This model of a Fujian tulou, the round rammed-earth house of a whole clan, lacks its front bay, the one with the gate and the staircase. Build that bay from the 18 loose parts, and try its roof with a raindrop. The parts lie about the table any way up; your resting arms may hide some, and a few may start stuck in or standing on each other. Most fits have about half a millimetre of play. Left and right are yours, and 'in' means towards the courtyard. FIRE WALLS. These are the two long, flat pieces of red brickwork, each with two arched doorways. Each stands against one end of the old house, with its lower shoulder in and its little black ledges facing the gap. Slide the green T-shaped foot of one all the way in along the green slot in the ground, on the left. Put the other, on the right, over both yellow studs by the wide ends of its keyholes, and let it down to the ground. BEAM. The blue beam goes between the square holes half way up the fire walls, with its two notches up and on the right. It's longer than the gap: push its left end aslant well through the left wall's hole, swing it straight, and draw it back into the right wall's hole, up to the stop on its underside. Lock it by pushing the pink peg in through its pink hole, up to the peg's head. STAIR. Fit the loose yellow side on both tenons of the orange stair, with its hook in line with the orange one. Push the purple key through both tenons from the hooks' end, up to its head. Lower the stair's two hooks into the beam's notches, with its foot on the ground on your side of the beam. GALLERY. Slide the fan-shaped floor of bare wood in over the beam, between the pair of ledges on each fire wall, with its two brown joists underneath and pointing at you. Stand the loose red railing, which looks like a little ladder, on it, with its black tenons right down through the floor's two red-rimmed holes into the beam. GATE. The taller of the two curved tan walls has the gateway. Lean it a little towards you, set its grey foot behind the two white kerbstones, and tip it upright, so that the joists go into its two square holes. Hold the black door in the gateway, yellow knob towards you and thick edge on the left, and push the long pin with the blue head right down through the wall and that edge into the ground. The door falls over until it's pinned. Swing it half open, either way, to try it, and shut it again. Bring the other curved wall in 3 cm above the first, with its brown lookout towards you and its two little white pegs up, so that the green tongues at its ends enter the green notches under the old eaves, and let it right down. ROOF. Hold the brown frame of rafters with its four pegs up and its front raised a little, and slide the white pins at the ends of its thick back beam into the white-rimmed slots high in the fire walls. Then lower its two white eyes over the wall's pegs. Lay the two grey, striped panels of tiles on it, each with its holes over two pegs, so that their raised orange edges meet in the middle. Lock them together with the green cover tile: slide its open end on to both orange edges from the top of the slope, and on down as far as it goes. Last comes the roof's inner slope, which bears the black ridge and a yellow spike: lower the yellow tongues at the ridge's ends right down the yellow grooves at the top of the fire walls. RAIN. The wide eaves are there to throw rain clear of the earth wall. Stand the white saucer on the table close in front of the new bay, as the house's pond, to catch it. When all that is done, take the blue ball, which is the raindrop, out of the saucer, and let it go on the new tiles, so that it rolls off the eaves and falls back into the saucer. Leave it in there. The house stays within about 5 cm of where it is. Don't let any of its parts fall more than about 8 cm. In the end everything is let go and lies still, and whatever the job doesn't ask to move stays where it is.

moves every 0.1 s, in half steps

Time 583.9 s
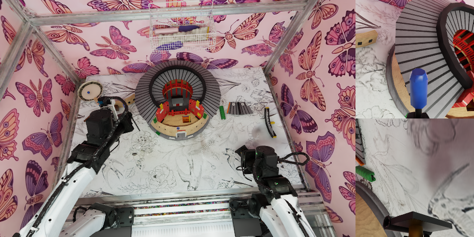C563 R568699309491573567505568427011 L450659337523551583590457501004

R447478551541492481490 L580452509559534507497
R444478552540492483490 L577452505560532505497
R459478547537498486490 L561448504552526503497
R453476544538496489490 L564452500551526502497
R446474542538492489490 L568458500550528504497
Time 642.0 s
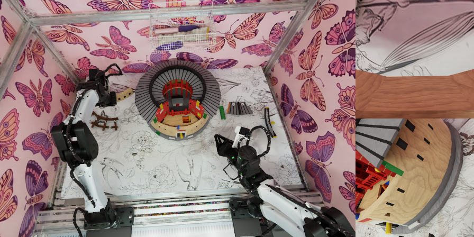C563 R540689324457534583571570508019 L407701376489594534599506515028

L456428533534484523490
L490412533530498522490
L522398534529508519490
L546380537531518520490
L569366539533524519490
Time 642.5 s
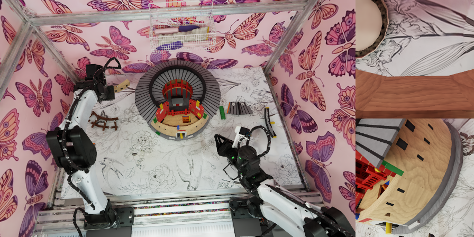C563 R540689324457534583571570508019 L409687379482586548598513514028

L573362538538528512490
L570362537540530507490
L565370531540528502490
L569380528539526500490
L578404525532518495490
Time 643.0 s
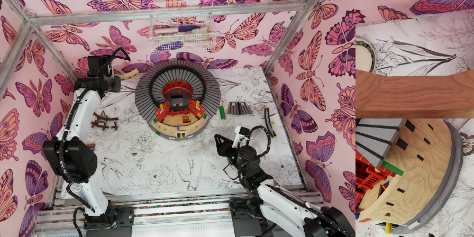C563 R540689324457534583571570508019 L423667383490575565599514500028

L590426521527514491490
L587446520521508489490
L586454511515506489490
L582456503511504487490
L584454497509502486490
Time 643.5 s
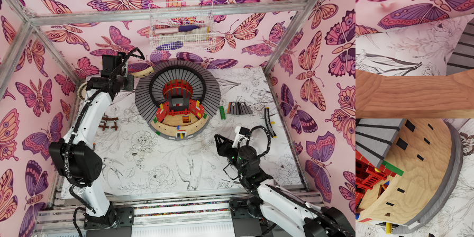C563 R540689324457534583571570508019 L441664382500573569599509491028

L587454490507502488490
L587456485507504488490
L573462487506502489490
L570462484504502489490
L570458479504500489490
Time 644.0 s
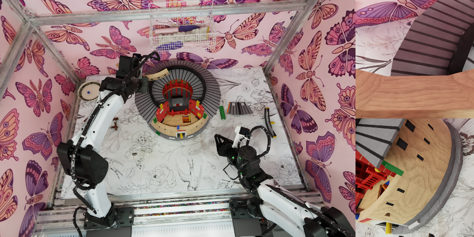C563 R540689324457534583571570508019 L458662378508574566599502486028

L569456481506500489490
L574458474504502489490
L575458471504502489490
L576454469504500489490
L550454480506498489490
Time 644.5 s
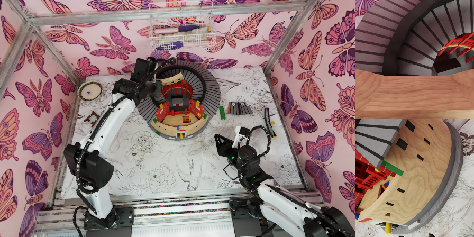C563 R540689324457534583571570508019 L474661371515576563598496480028

L550454480505498491490
L552458475505498491490
L564458466504500491490
L550464474505500493490
L552462470505500491490
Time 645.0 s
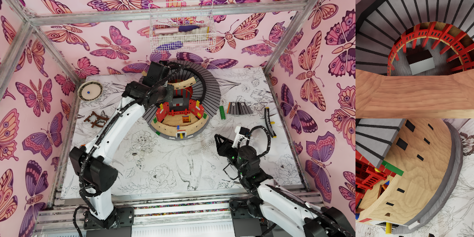C563 R540689324457534583571570508019 L486660364521578560597492477028

L550460470504500491490
L559458462504500491490
L547460473505498493490
L549464465503500493490
L548466463501498492490
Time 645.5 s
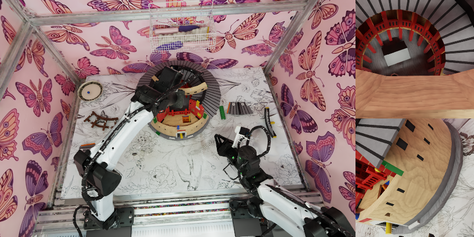C563 R540689324457534583571570508019 L497658356525579556596488474028

L554466454501500492490
L542464467503498493490
L541470460501498492490
L538476456496494492490
L541480447494494493490
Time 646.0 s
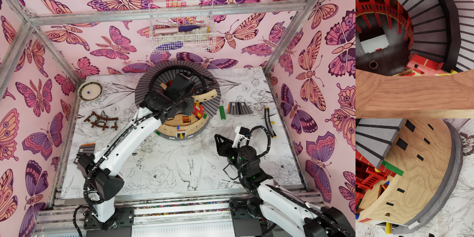C563 R540689324457534583571570508019 L506658346529581551595484472028

L538496437489490496490
L532508431484484498490
L520522430480478501490
L509530431479476505490
L503536429478476507490
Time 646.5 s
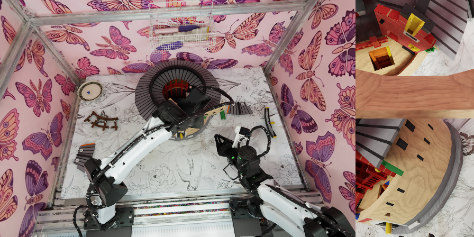C563 R540689324457534583571570508019 L514662331527587542596480480028

L499538434479478509490
L489538434480476514490
L480538435481476516490
L454540453482472521490
L432540470481470523490
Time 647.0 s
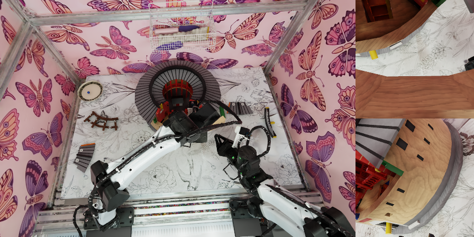C563 R540689324457534583571570508019 L514670318517594530598484492028

L438522489489476519490
L435514501493478519490
L436512510496480518490
L440514512496482518490
L451516518497486518490
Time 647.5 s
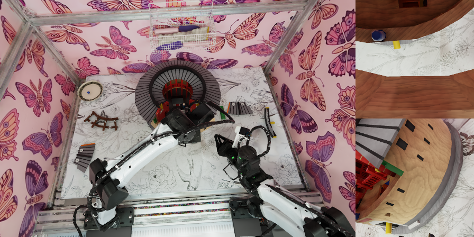C563 R540689324457534583571570508019 L506673318509596525599490504028

L463514520500490517490
L473516520501492515490
L478520524501492515490
L482522525501494515490
L483526528500494517490
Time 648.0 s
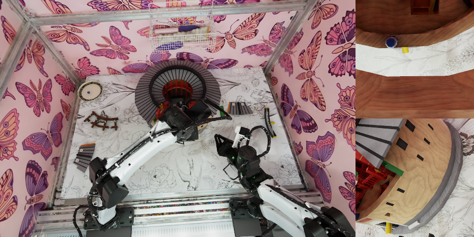C563 R540689324457534583571570508019 L504674320506596526599492506028

L481530527499494519490
L483528523500494517490
L482524519500496517490
L482518515499496515490
L484518513500496513490
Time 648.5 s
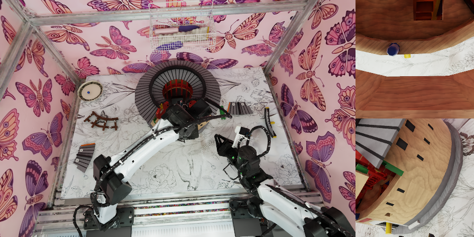C563 R540689324457534583571570508019 L504675322504597526600494507028

L482518513500496513490
L483520511500498513490
L486516510500498513490
L491510507501498509490
L495502502
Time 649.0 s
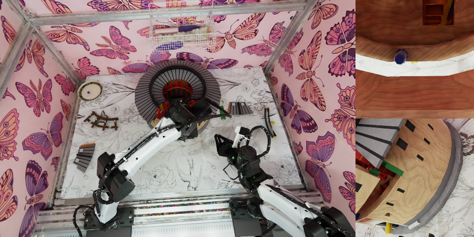C563 R540689324457534583571570508019 L502678323498597525600499509028

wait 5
L500498500
L497498501
L497498507
L495498513
L496498516
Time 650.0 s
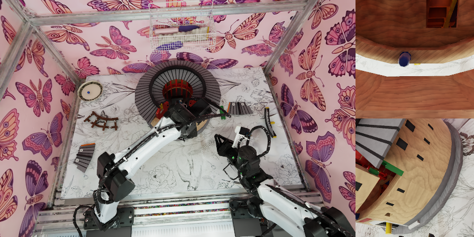C563 R540689324457534583571570508019 L501677324498597526600500510028

L498498516
L500502511
L502508507
L500512504
L500510506
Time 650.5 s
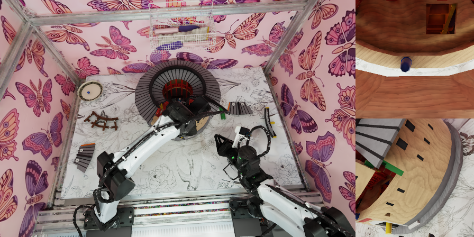C563 R540689324457534583571570508019 L501676325498596527600499510028

L502510507
L502508507
L502508507
L501508509
L501508509
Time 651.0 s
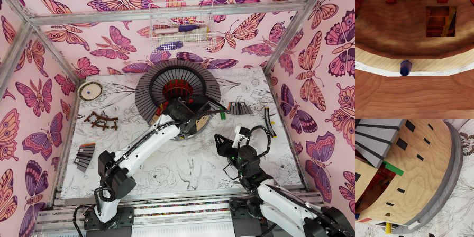C563 R540689324457534583571570508019 L501677326498596526600500510028

L499506508
L501504509
L500504511
L500504513
L499504515
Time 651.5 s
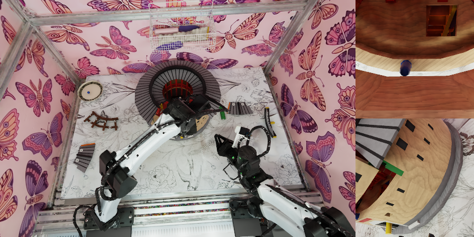C563 R540689324457534583571570508019 L501677326498597525600500509028

L499504515
L499504515
L499504515
L499504515
L499506515
L499506515
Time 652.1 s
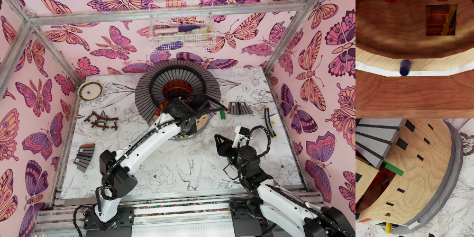C563 R540689324457534583571570508019 L501677326498597524600500509028

L498504512
L498504512
L498504512
L500502506
L501496498
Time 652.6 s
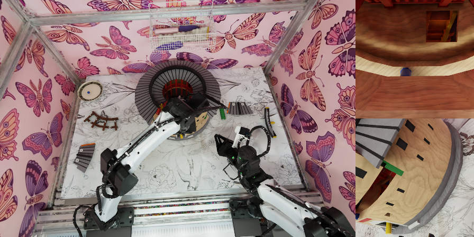C563 R540689324457534583571570508019 L501678328498597525600500509028

L500496496
L500496496
L500496496
L499496497
L499496497
L499496497
L499496497
L499496497
L499496497
L499496497
hold
L500498500
L503500503501500496490
L503504503
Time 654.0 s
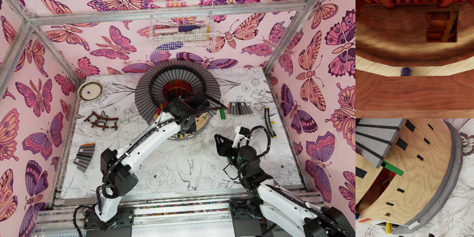C563 R540689324457534583571570508019 L501678328497597525600500509028

L501506503
L501506503
L501504503
L501504503
L501504503
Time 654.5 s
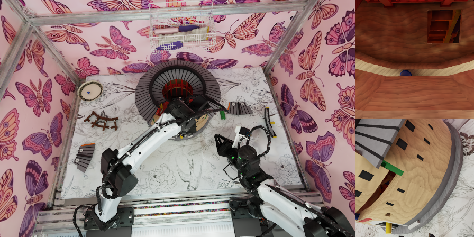C563 R540689324457534583571570508019 L501680328497597526600501509028

L503508503
L503510503
L503514503
L504516501
L504514501
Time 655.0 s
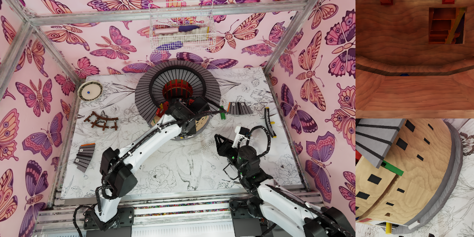C563 R540689324457534583571570508019 L501683328496597526600501509028

L502514501
L503510499
L503508499
L500510496495500496490
L499514491493502497490
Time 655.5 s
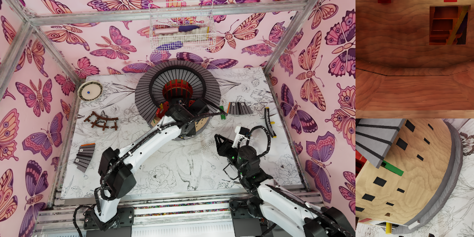C563 R540689324457534583571570508019 L501685328497596527600501509028

L499516491492502499490
L498520489489502500490
L498518489489502500490
L500518489490502498490
L499518491492502499490
L500518489492502499490
L500512494494500498490
L501506498497500497490
L503504499
L502502501
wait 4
L504502501
L504502501
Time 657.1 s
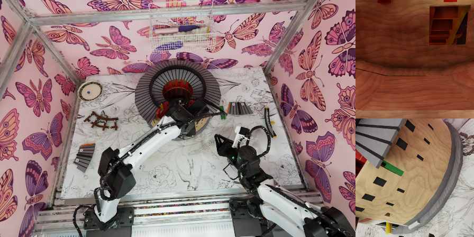C563 R540689324457534583571570508019 L501685328497596527600500509028

hold
hold
hold
hold
hold
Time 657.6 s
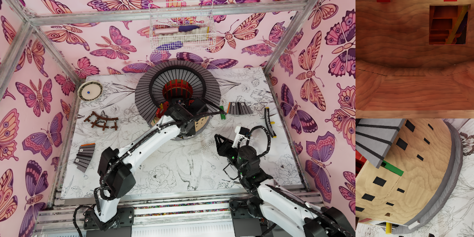C563 R540689324457534583571570508019 L501685328498597526600500509028

hold
L503502499500500500514
L503502499500500500509
L503502499500500500508
L500504496
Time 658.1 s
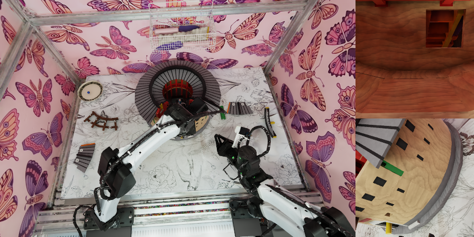C563 R540689324457534583571570508019 L501685329499596527600498509037

L498504495
L500504494
L498504495
L498504495
L498504495
L497496490
L494486487
L493474485
L493462485
L500444483
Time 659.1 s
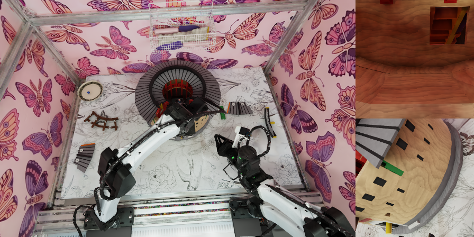C563 R540689324457534583571570508019 L500683328498597526600499509037

L503434482
L501452481
L496478482
L492498482494500504500
L494500487
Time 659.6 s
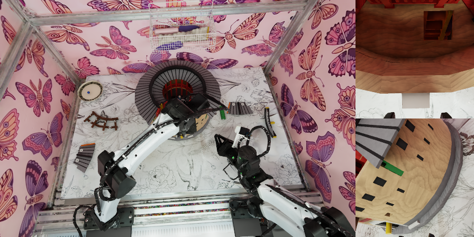C563 R540689324457534583571570508019 L501676327499596527600498509037

L497500490
L499500491
L501500492
L500498494
L501498496
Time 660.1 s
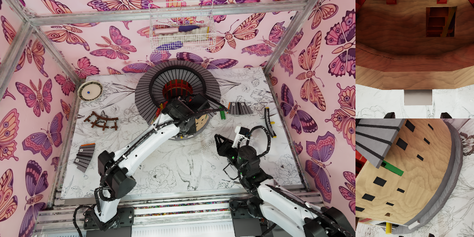C563 R540689324457534583571570508019 L501676326498597526600499509037

hold
hold
hold
L478488507504504500500
L456478515511510500500
L429468518513512500500
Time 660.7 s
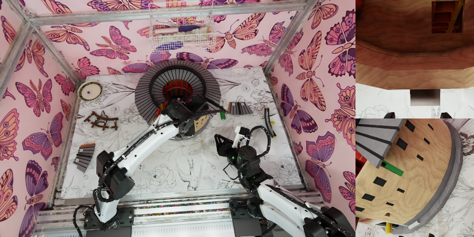C563 R540689324457534583571570508019 L498678325497597524600502507037

L414448523518512496500
L417438529521512495500
L417444529523512496484
L419456529522514498484
L415464528522514500492
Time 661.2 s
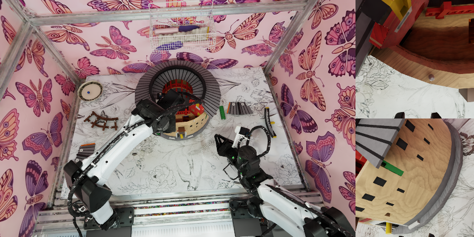C563 R540689324457534583571570508019 L480670328499595531600500503022

L415476534523512500500
L418486537524512498500
L421496539524512498500
L424508542524514498500
L431512542525514496500
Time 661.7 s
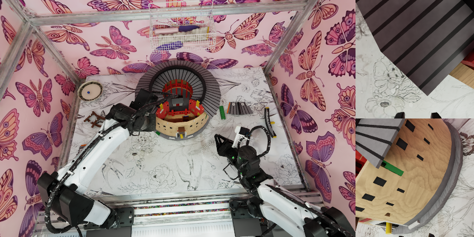C563 R540689324457534583571570508019 L462673332498593538600502500021

L436514540525514496500
L437514543525514496500
L439514543525514496500
L436514544525516496500
L437514543525516496500
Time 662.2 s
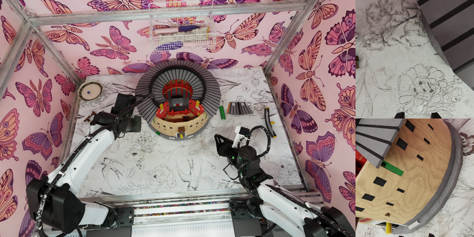C563 R540689324457534583571570508019 L446682336499591542600503497021

L435514542527516497500
L434512544527516497500
L456500537524514498500
L457498540526514499500
L451504539526514499500
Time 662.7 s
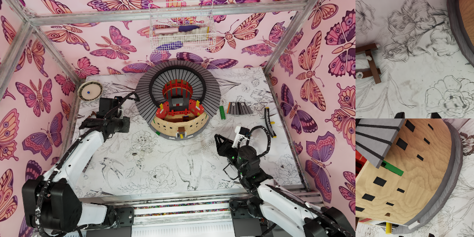C563 R540689324457534583571570508019 L433688340500588548600503493021

L437516536523514500500
L445508533522510500500
L451510535521512501500
L448520536519514501500
L436534534516514502500
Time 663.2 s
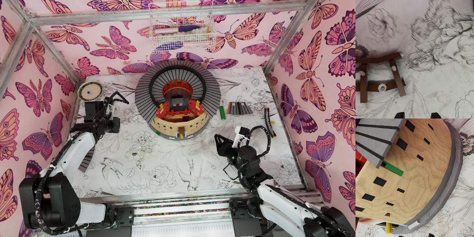C563 R540689324457534583571570508019 L420693343501585553600505492021

L447528527515510501500
L450526524515510501500
L455522524515508501500
L452526520513506500500
L454526515511504500500
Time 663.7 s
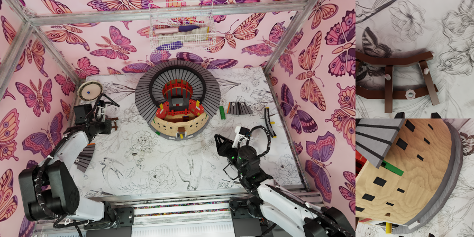C563 R540689324457534583571570508019 L409700345500584554600505492021

L465520515511506500500
L471514515511506500500
L475510514511506500500
L478508513509506499500
L482508513509506499500
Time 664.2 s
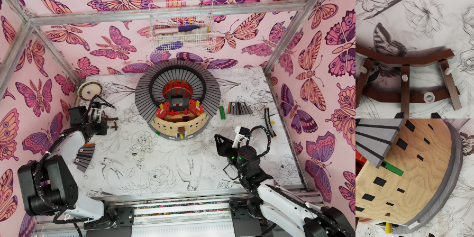C563 R540689324457534583571570508019 L403704345500584555600505492021

L483508511509506499500
L482506513511504500500
L482504513511504500500
L485504511508504501500
L490502509508504501500
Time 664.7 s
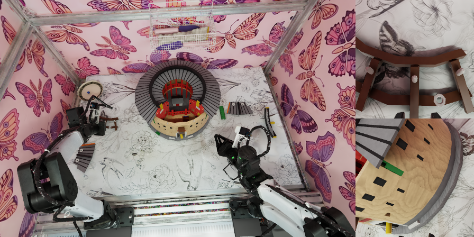C563 R540689324457534583571570508019 L401706346500583555600505492021

L495500509508504501500
L496496509509504499500
L496498509509504499500
L497498507507504498500
L496500505506504500500
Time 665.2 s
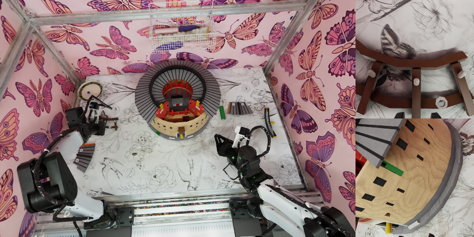C563 R540689324457534583571570508019 L400705346501582557599505491021

hold
hold
hold
hold
hold
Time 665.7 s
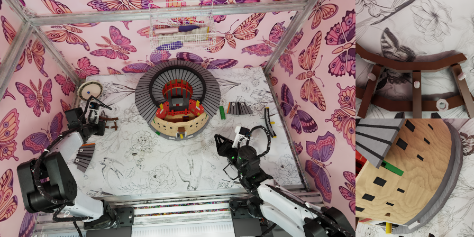C563 R540689324457534583571570508019 L400705347502581559599506490021

hold
L500508511501500498500
L500516523503502499500
L501526530
L499524538
L499512542507500503500
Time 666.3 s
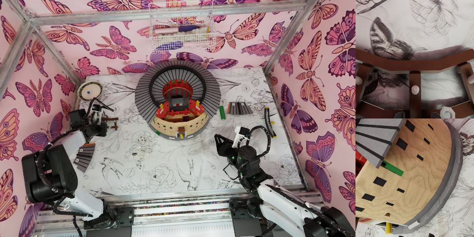C563 R540689324457534583571570508019 L400713348503583556599504489021

L498504544507500503500
L500496540509500504500
L503496537507500503500
L503496531506500502500
L503494527
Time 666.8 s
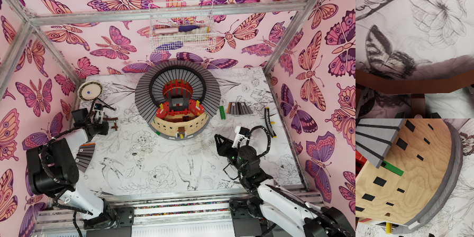C563 R540689324457534583571570508019 L400717352503582557599504488021

L502494524
L503494520
L504492518
L504490517
L503490514
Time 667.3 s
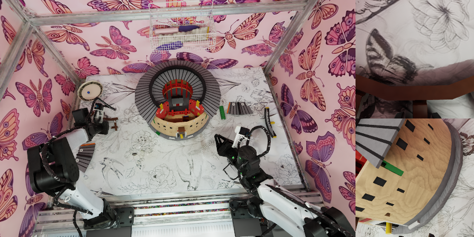C563 R540689324457534583571570508019 L400717353503581558599505488021

L503490514
L503490514
L501492513
L499494508500498500479
L497498501500498500479
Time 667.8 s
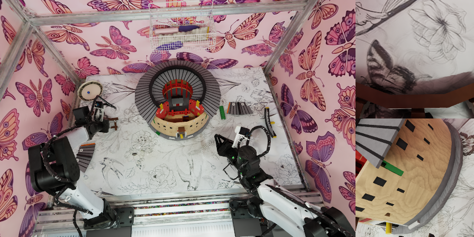C563 R540689324457534583571570508019 L400716355503581559599505489010

L499500497498498499491
L499502497498500499491
L501502498498500499491
L501492496
L503484493
